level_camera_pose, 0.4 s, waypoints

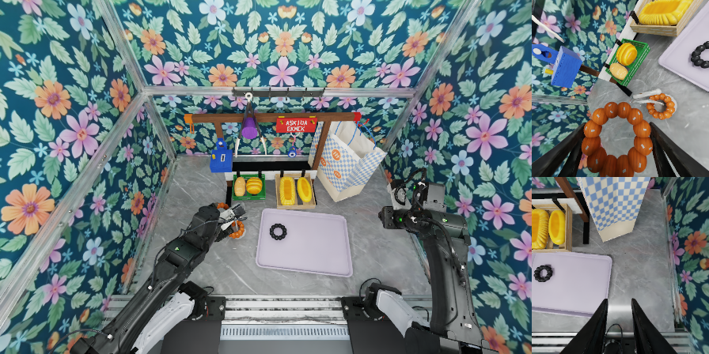R 407 645 358, -1 83 56, 100 1 0, 33. L -149 681 383, 13 54 83, 54 67 -52, 76. Camera 901, 1 78 63, 100 -1 0
R602661340499583556600501500033 L463670346513554583554567448076

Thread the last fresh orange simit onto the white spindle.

R602661340499583556600501500032 L475657338513536592549579463071
